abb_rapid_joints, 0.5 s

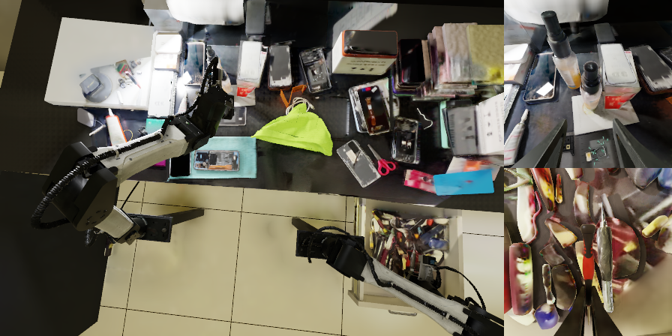R joints -112 153 84 -25 -14 -104, -107 -680 -195, 26 -3 -97, -16 -99 -1, 8. L joints -37 113 66 6 -27 -21, 448 74 85, 80 -3 -59, -4 -100 -1, 59. Camera 134 -83 759, 13 6 -99, 9 -99 -4
T_ROB_R: MoveAbsJ [-112.5,153.4,84.1,-24.8,-14.4,-103.5], vmax, fine, tool0;
T_ROB_R: g_MoveTo 8.1;
T_ROB_L: MoveAbsJ [-36.8,113.4,66.0,5.5,-27.2,-21.5], vmax, fine, tool0;
T_ROB_L: g_MoveTo 59.1;

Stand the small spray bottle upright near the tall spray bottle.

T_ROB_R: g_MoveTo 22.5;
T_ROB_L: MoveAbsJ [-35.2,117.5,71.7,4.8,-26.0,-20.1], vmax, fine, tool0;
T_ROB_L: g_MoveTo 57.7;
